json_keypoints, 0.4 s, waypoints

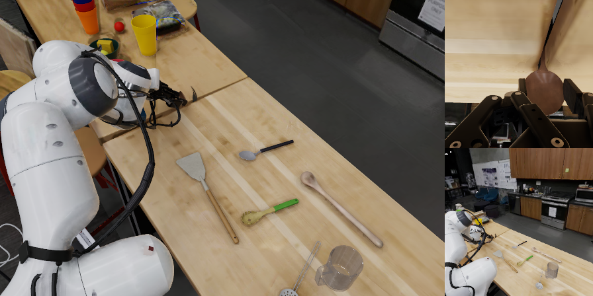R 589 515 35, 72 -16 -67, 21 98 -1, 48. Camera -12 -292 919, 46 47 -75, 71 -71 0
{"arm": {"points": [502.1, 534.1, 115.9, 581.9, 481.6, 35.8, 595.9, 547.7, 34.9]}}

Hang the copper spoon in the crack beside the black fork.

{"arm": {"points": [508.9, 533.1, 106.0, 593.2, 503.0, 24.9, 598.5, 530.5, 25.1]}}
